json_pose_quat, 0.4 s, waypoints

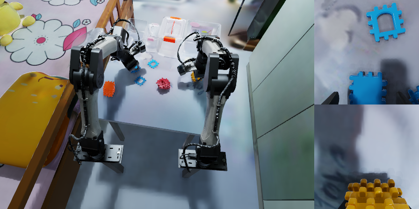R 437 -218 25, 0 0 -100, 98 19 0, 49. L 486 127 41, 28 -36 -89, -81 -58 -2, 70. Camera -167 -38 828, 46 3 -89, 6 -100 0
{"right": {"position": [0.437, -0.218, 0.025], "rotation": [0.001, -0.636, -0.772, -0.001], "gripper": 0.049}, "left": {"position": [0.486, 0.127, 0.041], "rotation": [0.097, 0.864, -0.446, 0.211], "gripper": 0.070}}

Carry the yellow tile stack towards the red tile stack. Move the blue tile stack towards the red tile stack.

{"right": {"rotation": [0.001, -0.636, -0.771, -0.001], "gripper": 0.038}, "left": {"position": [0.482, 0.127, 0.016], "rotation": [0.125, 0.852, -0.467, 0.201]}}
